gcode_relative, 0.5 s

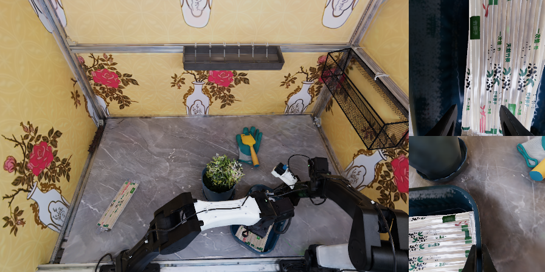R 263 -233 66, 31 61 -73, 79 -59 -16, 6. L 150 -114 49, 24 -2 -97, -49 -87 -11, 53. Camera -137 62 882, 65 -2 -76, -3 -100 0

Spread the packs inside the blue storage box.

T1 G91 G1 X0.0 Y0.0 Z0.0 A0.0 B0.0 C0.0 S0.0
T2 G91 G1 X-8.3 Y-13.8 Z-0.7 A-6.0 B2.0 C-0.8 S11.6
